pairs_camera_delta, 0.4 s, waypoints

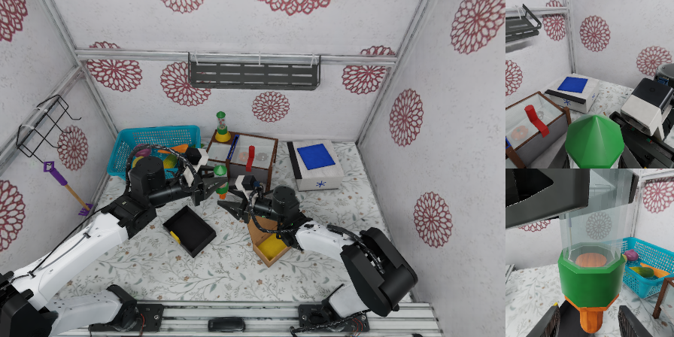R -81 82 762, -95 -25 19, 31 -72 62, 49. L -88 20 695, 87 -25 42, 46 69 -56, 32. Camera 881, 2 -64 -77

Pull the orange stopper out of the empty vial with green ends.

R: position x=-8 y=-5 z=+1 rotation rx=+0.1 ry=-0.1 rz=+0.3 grip=-40 | L: position x=+0 y=+1 z=+1 rotation rx=-0.2 ry=+0.5 rz=+0.3 grip=-14
